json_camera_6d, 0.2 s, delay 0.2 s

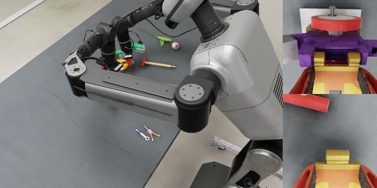R -62 -168 1413, 17 64 75, 3 76 -65, 43. L -136 -75 1196, -1 67 74, 83 42 -37, 42. Camera 983, 0 -67 -74
{"right": {"position": [-0.062, -0.168, 1.413], "rotation": [0.984, -0.136, -0.111, 0.031, 0.756, -0.654], "gripper": 0.043}, "left": {"position": [-0.136, -0.075, 1.196], "rotation": [0.561, -0.610, 0.560, 0.828, 0.423, -0.369], "gripper": 0.042}}

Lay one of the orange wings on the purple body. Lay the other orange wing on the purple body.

{"right": {"position": [-0.062, -0.168, 1.413], "rotation": [0.985, -0.136, -0.110, 0.031, 0.756, -0.654], "gripper": 0.000}, "left": {"position": [-0.136, -0.071, 1.200], "rotation": [0.569, -0.607, 0.555, 0.822, 0.430, -0.372], "gripper": 0.000}}
